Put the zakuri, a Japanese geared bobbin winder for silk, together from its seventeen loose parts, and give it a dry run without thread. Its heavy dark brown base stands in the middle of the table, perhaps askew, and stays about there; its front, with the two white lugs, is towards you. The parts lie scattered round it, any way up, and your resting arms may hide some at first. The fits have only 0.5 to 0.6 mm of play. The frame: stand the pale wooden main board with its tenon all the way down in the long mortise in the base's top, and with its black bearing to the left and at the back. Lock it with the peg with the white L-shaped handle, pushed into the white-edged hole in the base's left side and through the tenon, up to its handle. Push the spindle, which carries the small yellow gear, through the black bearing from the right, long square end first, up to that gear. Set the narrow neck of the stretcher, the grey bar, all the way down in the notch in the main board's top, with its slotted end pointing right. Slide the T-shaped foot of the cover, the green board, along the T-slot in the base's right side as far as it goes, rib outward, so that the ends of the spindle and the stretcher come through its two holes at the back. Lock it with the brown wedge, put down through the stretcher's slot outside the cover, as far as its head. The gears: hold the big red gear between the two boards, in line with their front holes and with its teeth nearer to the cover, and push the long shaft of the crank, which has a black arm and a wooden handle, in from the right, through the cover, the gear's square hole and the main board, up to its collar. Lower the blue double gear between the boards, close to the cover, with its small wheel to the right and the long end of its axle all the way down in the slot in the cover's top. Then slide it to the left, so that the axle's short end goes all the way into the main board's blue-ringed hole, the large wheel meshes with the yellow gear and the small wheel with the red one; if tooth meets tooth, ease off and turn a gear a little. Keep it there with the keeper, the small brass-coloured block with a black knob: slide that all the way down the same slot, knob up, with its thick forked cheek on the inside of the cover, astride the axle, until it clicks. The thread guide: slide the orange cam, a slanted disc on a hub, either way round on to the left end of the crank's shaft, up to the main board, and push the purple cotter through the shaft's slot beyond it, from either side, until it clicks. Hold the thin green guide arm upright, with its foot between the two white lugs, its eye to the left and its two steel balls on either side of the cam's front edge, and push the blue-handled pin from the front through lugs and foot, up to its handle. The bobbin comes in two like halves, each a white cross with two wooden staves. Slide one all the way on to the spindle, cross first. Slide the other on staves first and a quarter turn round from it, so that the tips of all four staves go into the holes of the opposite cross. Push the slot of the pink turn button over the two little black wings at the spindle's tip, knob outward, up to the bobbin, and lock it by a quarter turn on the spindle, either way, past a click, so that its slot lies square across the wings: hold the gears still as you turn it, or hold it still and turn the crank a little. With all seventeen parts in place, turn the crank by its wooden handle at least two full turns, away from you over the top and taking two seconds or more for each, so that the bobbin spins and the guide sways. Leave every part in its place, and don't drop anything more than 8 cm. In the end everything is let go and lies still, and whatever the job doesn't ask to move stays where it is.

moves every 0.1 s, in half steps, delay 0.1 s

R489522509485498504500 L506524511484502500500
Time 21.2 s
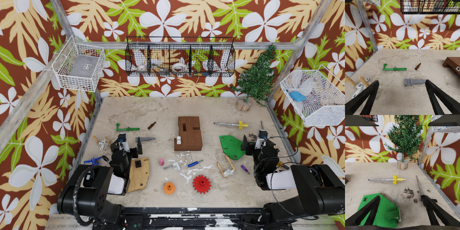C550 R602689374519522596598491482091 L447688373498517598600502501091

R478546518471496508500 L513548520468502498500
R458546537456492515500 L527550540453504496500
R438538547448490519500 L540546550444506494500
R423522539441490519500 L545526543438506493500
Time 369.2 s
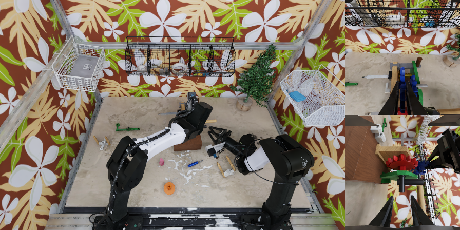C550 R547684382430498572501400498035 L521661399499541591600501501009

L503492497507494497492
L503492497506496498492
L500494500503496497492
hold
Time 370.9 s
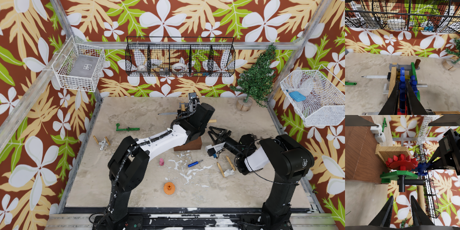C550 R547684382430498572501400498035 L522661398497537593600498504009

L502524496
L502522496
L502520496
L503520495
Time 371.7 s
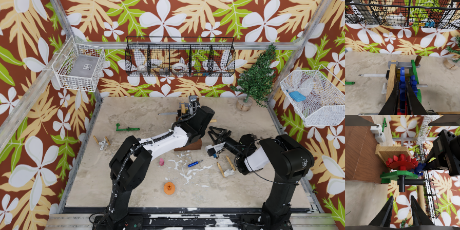C550 R547684382430498572501400498035 L522664398497537593600498504009

L499530496
L499534496498500504492
L499538496497502505492
L499542496495502507492
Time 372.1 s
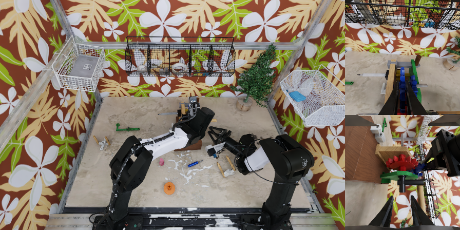C550 R547684382430498572501400498035 L523665398497535594600497504009

L496542495495502507492
L495542497493502508492
L487542497492502509492
L485542497492502509492
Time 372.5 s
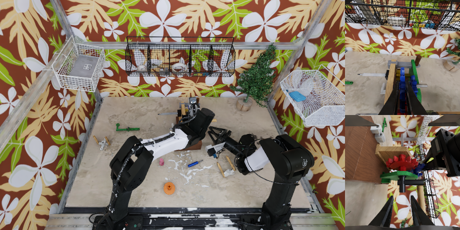C550 R547684382430498572501400498035 L522665398496534594600497505009

L487540497485504510492
L500500500500500500492
hold
hold
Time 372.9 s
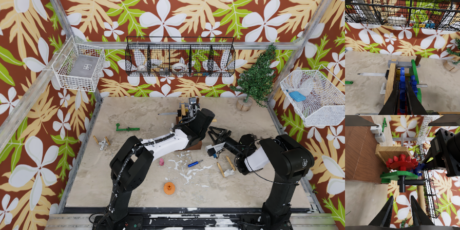C550 R547684382430498572501400498035 L522665398496533594600496506009

hold
L497494503497502503492
L494486502494502505492
L493476503492504506492
L492466506494504505492
L494474505495504504492
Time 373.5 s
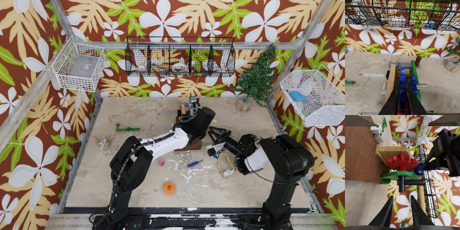C550 R547684382430498572501400498035 L522663398495535594600498506009

L496484501497504503492
L497496497
L499500498
hold
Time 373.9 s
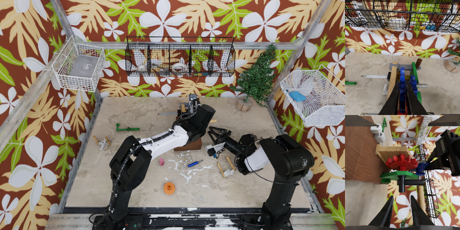C550 R547684382430498572501400498035 L522662399495535593600499506009

hold
hold
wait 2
L497498497
L497496497
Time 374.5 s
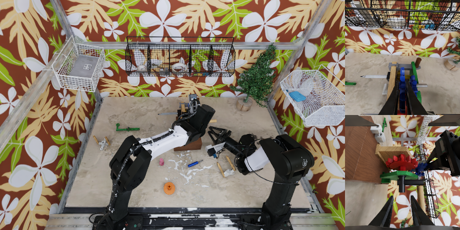C550 R547684382430498572501400498035 L522663399496536593600500504009

L497492497
L499490498
L499490498
L499490498
L499490498
L497490500
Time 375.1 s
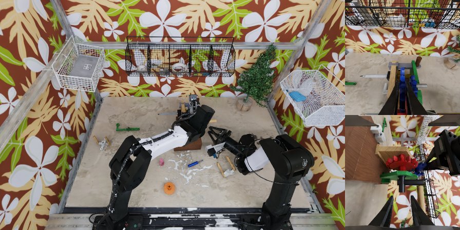C550 R547684382430498572501400498035 L522663399496537593600500504009

L499492498
hold
hold
hold
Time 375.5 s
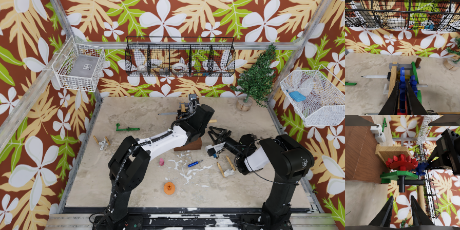C550 R547684382430498572501400498035 L522662398497536593600499504009

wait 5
L503504497
L507506492
L507510492
L505512496
L502512499
L503512500
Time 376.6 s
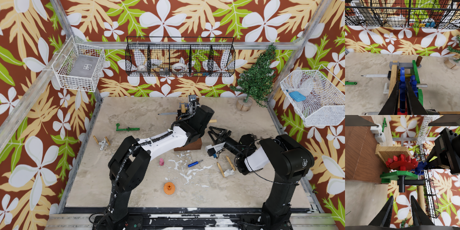C550 R547684382430498572501400498035 L521663398496537593600500504009

L504514499
L506514501
L507516499
L508518501
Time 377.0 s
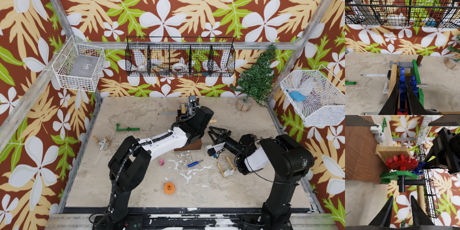C550 R547684382430498572501400498035 L521664398497536593600500504009

L507524499
L507528499498500501492
L507534499
L507536499
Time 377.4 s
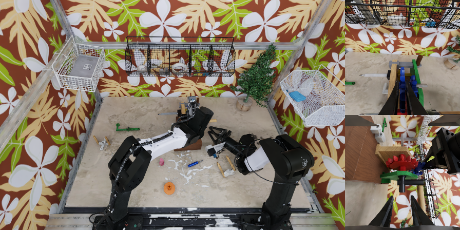C550 R547684382430498572501400498035 L521665398497536593600499504009

L507540499495500504492
L506544498495500507492
L503540500497498505492
L500538500495498507492
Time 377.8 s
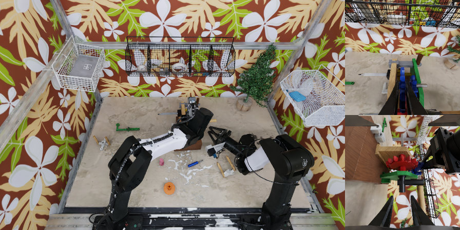C550 R547684382430498572501400498035 L521666398497535594600498504009

L494538502495498507492
L488538502493496508492
L491536502488498507492
L494532502482498507492
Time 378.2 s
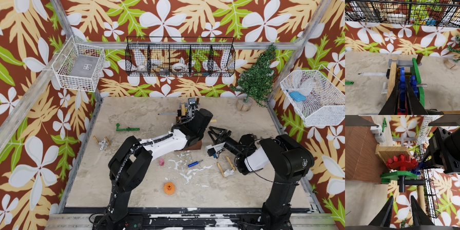C550 R547684382430498572501400498035 L521667398497535594600498504009

L493530503477498506492
L492526506474498506492
L498526504483498504492
L506524501494498505492
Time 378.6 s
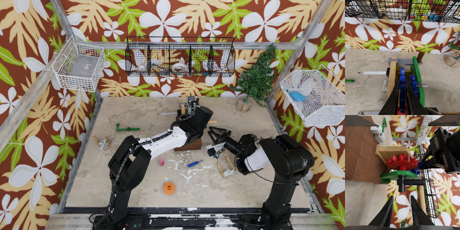C550 R547684382430498572501400498035 L521667398498542591600498503009

L507522499503498503492
L509522498507498505492
L507520499511498504492
L507516499512496506492
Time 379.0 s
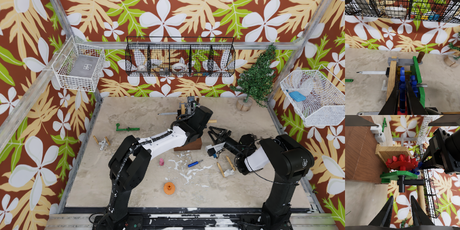C550 R547684382430498572501400498035 L521668398499541591600497503009

L501510502507496505492
L497506503501496504492
L494506502498496504492
L488506504497496505492
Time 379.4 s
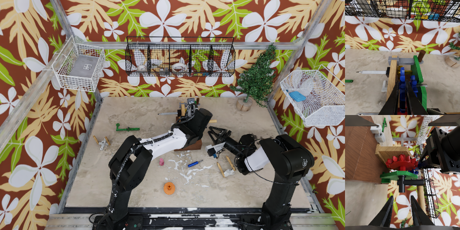C550 R547684382430498572501400498035 L521669398498539592600498503009

L484506503494494505492
L483506501492494506492
L478506502491494508492
L477504503489494506492
L473504504485496504492
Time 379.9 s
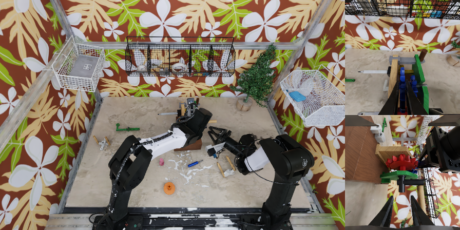C550 R547684382430498572501400498035 L520669398496541591600500504009

L474504503487496503492
L476504502488496504492
L474506503492494506492
L476506502493492508492
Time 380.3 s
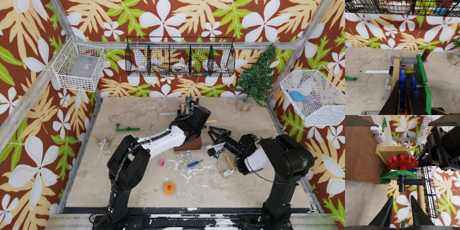C550 R547684382430498572501400498035 L518669398497544590600500504009

L476506502493492508492
L481504502494494505492
L488504502495496504492
L494504502496498501492
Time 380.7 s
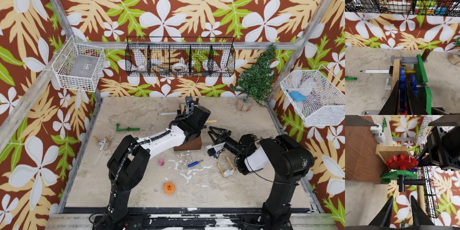C550 R547684382430498572501400498035 L518669398497544590600499504009

L498502501496500501492
hold
hold
hold
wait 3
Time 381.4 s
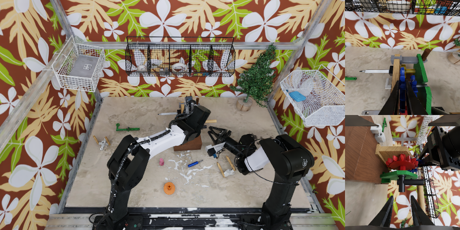C550 R547684382430498572501400498035 L518669398497546589600499504009

hold
hold
hold
hold
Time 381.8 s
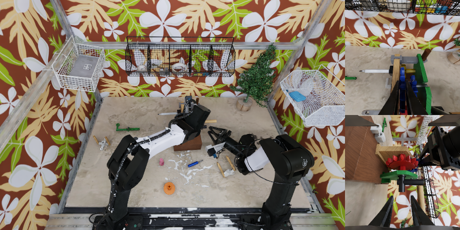C550 R547684382430498572501400498035 L518669398497546589600499504009

L494502499
L490502500
L486502501
L482504499500496503492
L482504499
L483504501
L490502500
L494502499501498502492
L494502499
L494502499
L494502499
L494502499
L494502499
L494502499
L494502499
L494502499
L494502499
L494502499
L494502499
L494502499
L496502501
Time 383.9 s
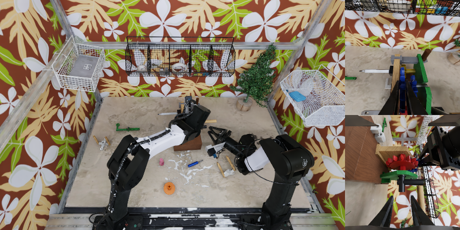C550 R547684382430498572501400498035 L518669398497546589600498504009

L496502501
L496502501
L496502501
L496502501
L497502500
L497502500
L497502500
hold
L497502500
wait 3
L497502500498500501522
L497502500498500501522
L499502498500502500517
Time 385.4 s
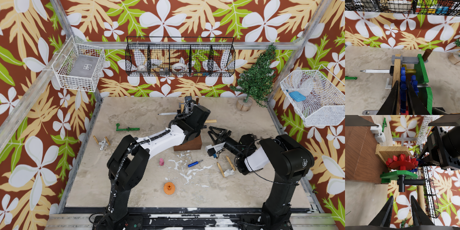C550 R547684382430498572501400498035 L517669398495546589600500505021

L513498497499506496500
L516498497501506494500
L514498499499506496500
L514498499499506496500
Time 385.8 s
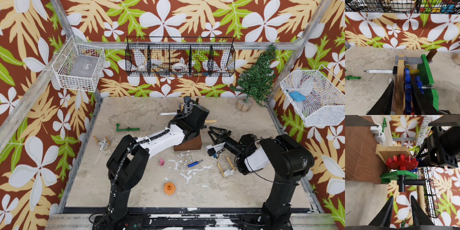C550 R547684382430498572501400498035 L516670398494546589600501506030

L514498499499506496500
L513498497499504496500
L512498498499504496500
L510498500
L509496498
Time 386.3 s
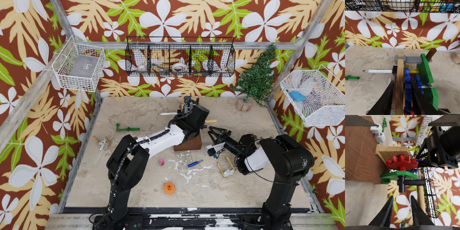C550 R547684382430498572501400498035 L516670398495546588600501505030

L507496499
L506494501
L504494502
L503494500
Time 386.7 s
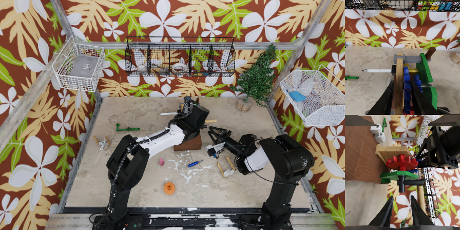C550 R547684382430498572501400498035 L517670398496547588600501504030

L501494502
L501494502
L501494502
L501494502
L501494502
L501494502
L501494502
L501494502
L501496502
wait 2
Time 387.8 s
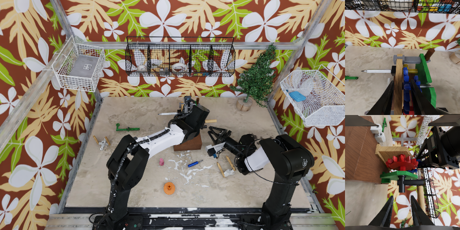C550 R547684382430498572501400498035 L517670398496547588600500504030

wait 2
R513516507481504505500 L502490490
R527532514459508510500 L506480479498498501500
R555554520428518519500 L507464471
R576570521406526530500 L508454462500500500500
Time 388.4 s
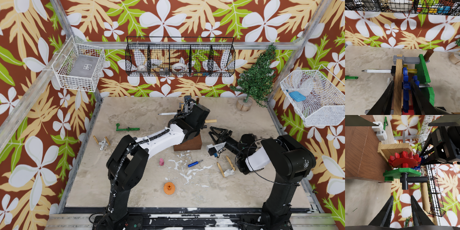C550 R549686383432504573503400508035 L518668398497547588600499504030

R588584511389536538500 L501468469
R591598498381540544500 L489488480499496506500
R588600475378546549500 L488506492496496508500
R587598461376552553500 L491516495496496508500
